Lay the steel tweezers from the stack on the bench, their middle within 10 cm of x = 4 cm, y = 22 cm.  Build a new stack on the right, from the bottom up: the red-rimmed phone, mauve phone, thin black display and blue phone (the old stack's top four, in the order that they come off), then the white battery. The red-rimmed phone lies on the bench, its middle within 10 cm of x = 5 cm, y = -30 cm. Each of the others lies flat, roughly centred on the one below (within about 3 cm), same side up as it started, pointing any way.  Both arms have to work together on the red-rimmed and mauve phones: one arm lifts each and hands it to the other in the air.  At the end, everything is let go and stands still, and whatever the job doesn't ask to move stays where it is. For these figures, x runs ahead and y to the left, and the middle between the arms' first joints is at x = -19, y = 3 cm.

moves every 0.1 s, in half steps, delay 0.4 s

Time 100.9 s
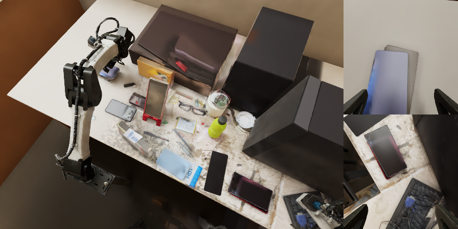C567 R596654233489592538581486557093 L410681403431565532538496592093

L498506490493500503500
L499502494
L500500496
hold
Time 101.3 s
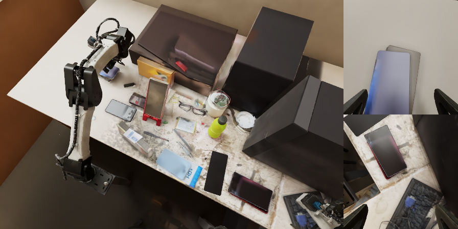C567 R596654233489592538581486557093 L410681402430565530538498593093

hold
hold
hold
L499508487500506500500
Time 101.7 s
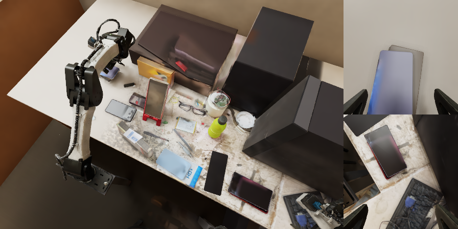C567 R596654233489592538581486557093 L410681401429565528537500593093

L496516478500512500500
L498514481504514498500
L506484508517514494500
L510478522518510492500
L510484526516508492500
L510488526514506491500
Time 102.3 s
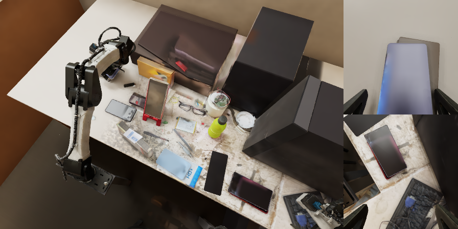C567 R596654233489592538581486557093 L408689395428565524538509592093

L509494520512506492500
L510498517509506491500
L509504514507506492500
L510504511505506491500
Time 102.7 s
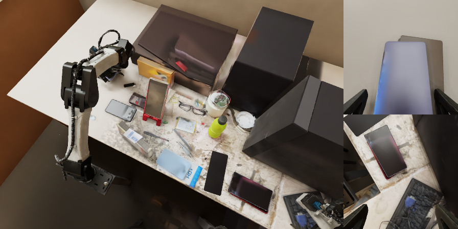C567 R596654233489592538581486557093 L408690395428564528541507591093

L509504509503506492500
L510502507502506490500
L510502507500506491500
L510502507500506491500
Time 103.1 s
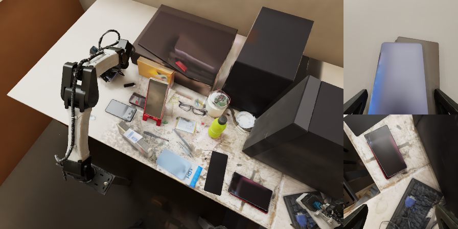C567 R596654233489592538581486557093 L408690396428562530541503591093

L511502506500506491500
L511502504500506491500
L509502505500504491500
L508502503498504492500
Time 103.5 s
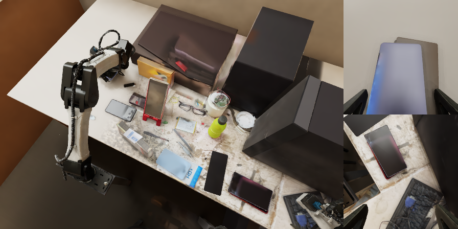C567 R596654233489592538581486557093 L407690397428562531541502591093

L508500503499502494500
L505500502
hold
hold
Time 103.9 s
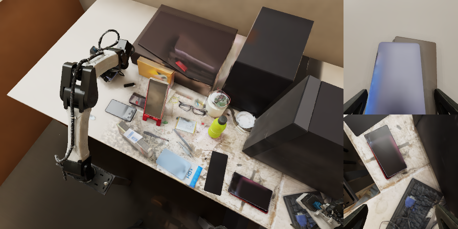C567 R596654233489592538581486557093 L408690397429563532543501590093

L502498499500500500460
L500498500500500500460
L499500498498500501460
L498500496498500501460
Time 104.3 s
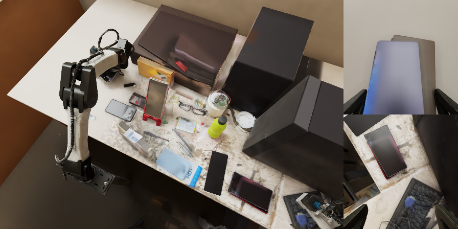C567 R596654233489592538581486557093 L408691397431564533543501590093

L499500498498500501460
hold
hold
hold
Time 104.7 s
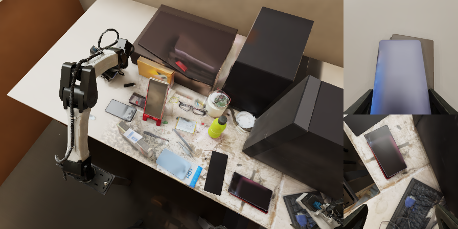C567 R596654233489592538581486557093 L409691398432565533544500590076

hold
L499490498
L499480498
L505448487499504503490
L511416477501508502490
L531394444503522503490
L548376418509532505490
L559376422516536506490
L562384454524536504490
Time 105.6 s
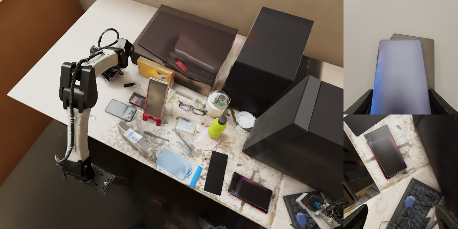C567 R596654233489592538581486557093 L409690397433566532545502589076

L553402471528530503490
L533430485524520504490
L533434480523520502490
L540428477525522502490
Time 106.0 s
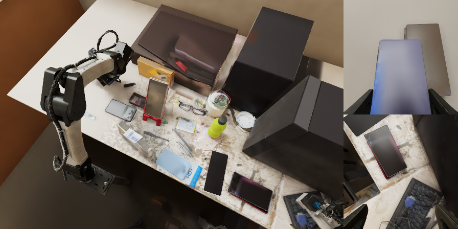C567 R596654233489592538581486557093 L416678380439570536559509580076

L548420465527526501490
L541420479529522500490
L541422479528522498490
L542426476526522499490
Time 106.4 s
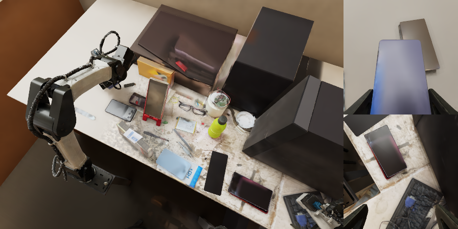C567 R596654233489592538581486557093 L422672372445571545570509571076

L549430464523526498490
L543434474523520498490
L541434470523520498490
L540440464520522500490
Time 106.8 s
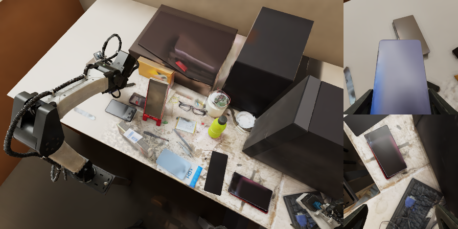C567 R596654233489592538581486557093 L427666365452570553579508561076

L545442450518526501490
L550440446517528499490
L550440446517528499490
L550444446515528500490
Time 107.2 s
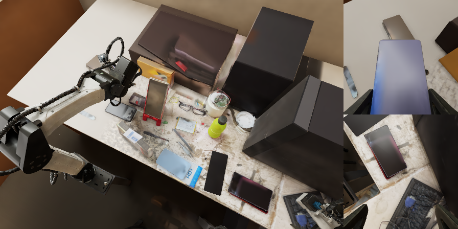C567 R596654233489592538581486557093 L436660356463569562588504547076

L550450446515528500490
L550452446514528498490
L550456446514528498490
L552456445514530496490
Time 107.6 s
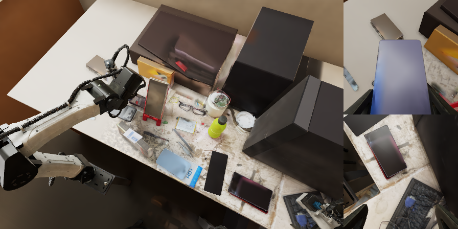C567 R596654233489592538581486557093 L445654346476569569595503530076

L554458446515530495490
L555460448515530495490
L558462449515530493490
L561462450515530493490
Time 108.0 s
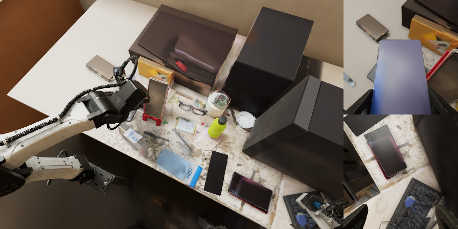C567 R596654233489592538581486557093 L455650335490569572599503511076

L563464451514530491490
L566462452513530490490
L571460454514530487490
L574458455513532485490
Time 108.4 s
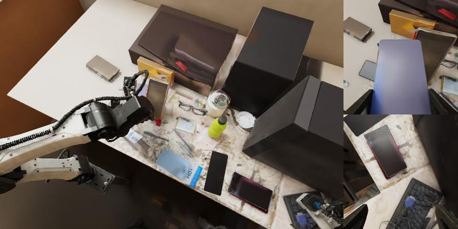C567 R596654233489592538581486557093 L464648325505569572599504490076

L581458456512532483490
L588456457512532479490
L597456457511534477490
L606454458512534474490
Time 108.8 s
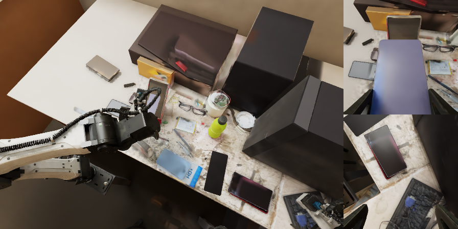C567 R596654233489592538581486557093 L473648314517570569595506470076

L612456457510536473490
L617456457509536472490
L620456455508536470490
L622456454507536468490
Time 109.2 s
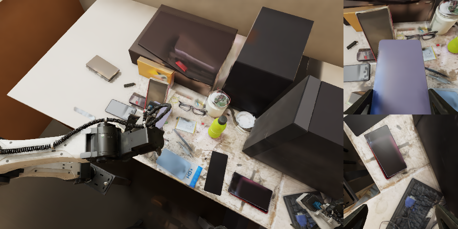C567 R596654233489592538581486557093 L480649306528572564588508453076

L626458453506536466490
L626456453506538466490
L628456452506538464490
L631456450504538465490
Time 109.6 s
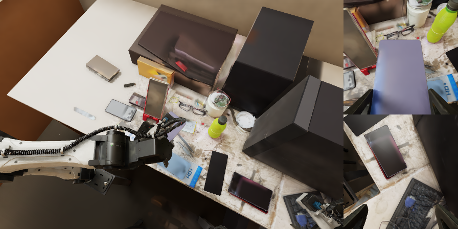C567 R596654233489592538581486557093 L492651296540573555574509433076

L633456449503538463490
L636456450503538463490
L633458449501538464490
L635458449501540464490
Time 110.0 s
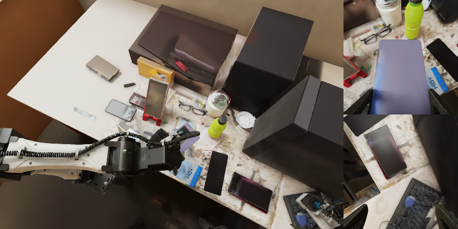C567 R596654233489592538581486557093 L501655289549575545561508421076

L631458450500538462490
L622454454500534462490
L612450461500528462490
L593440472500518462490
